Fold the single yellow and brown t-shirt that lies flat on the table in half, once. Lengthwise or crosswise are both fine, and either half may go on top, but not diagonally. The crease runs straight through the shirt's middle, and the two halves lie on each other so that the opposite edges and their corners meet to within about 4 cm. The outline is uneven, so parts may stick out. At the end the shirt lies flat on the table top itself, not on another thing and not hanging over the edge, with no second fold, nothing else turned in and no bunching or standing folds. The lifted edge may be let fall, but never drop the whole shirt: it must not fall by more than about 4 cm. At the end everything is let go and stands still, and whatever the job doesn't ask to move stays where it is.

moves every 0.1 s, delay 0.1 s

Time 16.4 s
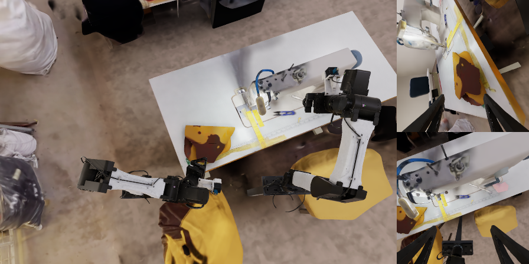C573 R610706341500590545600499501094 L509755290548557567491579440069

hold
hold
hold
hold
hold
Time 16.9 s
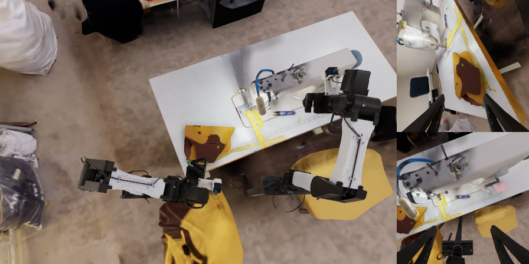C573 R610706341500590545600499501094 L510755290548557567491579440069

hold
hold
hold
hold
hold
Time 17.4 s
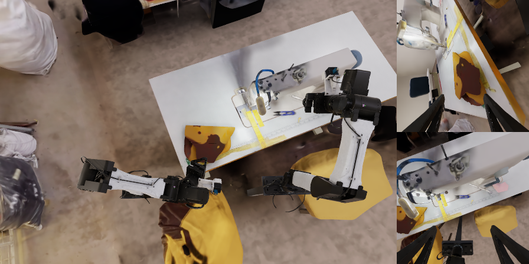C573 R610706341500590545600499501094 L510755290548557567491579440069

done
